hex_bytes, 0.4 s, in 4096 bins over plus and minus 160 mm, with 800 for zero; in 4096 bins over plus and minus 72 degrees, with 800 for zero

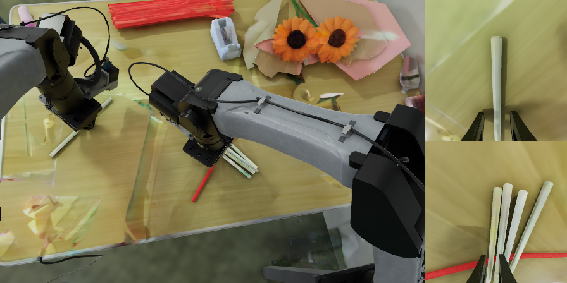R 56 600 223, 16 98 14, 54 -20 82, 16. L -225 608 275, 1 100 0, 80 -1 -60, 31. Camera 621, 8 93 36, 100 -9 0

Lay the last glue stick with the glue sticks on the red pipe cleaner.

8148057EB800800800D6B8027F37FA80E8057F8FFF
